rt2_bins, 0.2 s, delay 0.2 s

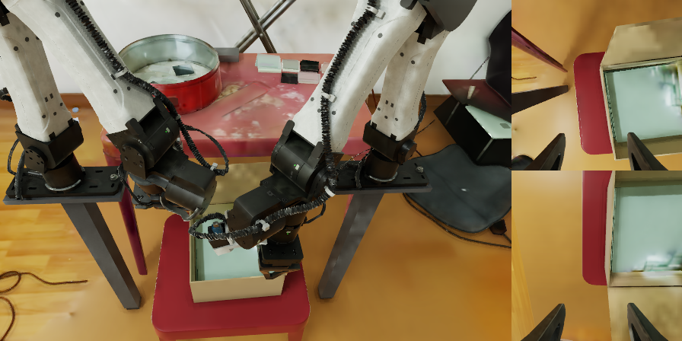R -156 -68 -31, -1 14 -99, 100 5 0, 59. L -23 113 -17, 41 -3 -91, -9 -100 -1, 59. Camera -457 0 516, 69 -8 -72, -7 -100 4

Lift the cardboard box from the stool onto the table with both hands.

0 130 129 105 129 128 129 96 127 124 107 125 129 132 98
